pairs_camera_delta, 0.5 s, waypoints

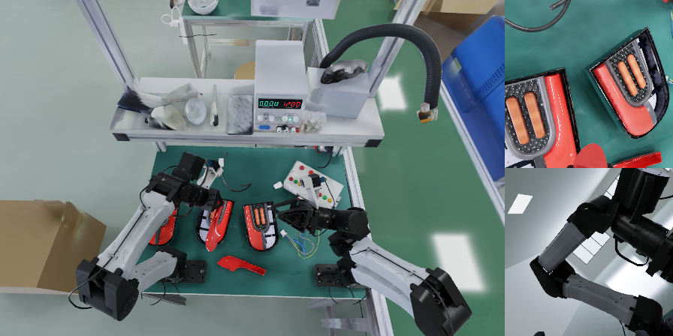R 68 115 706, -95 -17 -26, -23 -17 96, 54. L -109 110 858, 46 29 84, 84 15 -51, 18. Camera 971, 1 -50 -86

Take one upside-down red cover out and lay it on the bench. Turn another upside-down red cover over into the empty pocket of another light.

R: position x=+0 y=-1 z=+0 rotation rx=+0.2 ry=+0.1 rz=+0.1 grip=+1 | L: position x=+44 y=-21 z=-71 rotation rx=+2.6 ry=+16.7 rz=-2.5 grip=-6
